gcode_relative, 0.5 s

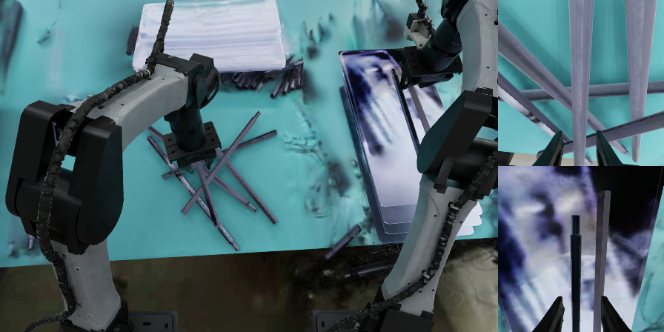R 478 -355 117, 13 -1 -99, 10 -99 3, 37. L 318 96 45, -16 -6 -99, 33 -94 0, 33. Camera 3 -1 709, 43 -1 -90, 0 -100 1

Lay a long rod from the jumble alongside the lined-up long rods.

T1 G91 G1 X0.4 Y-0.2 Z-1.2 A0.1 B0.2 C-0.1 S38.3
T2 G91 G1 X0.1 Y0.6 Z0.8 A0.0 B0.0 C0.0 S32.3
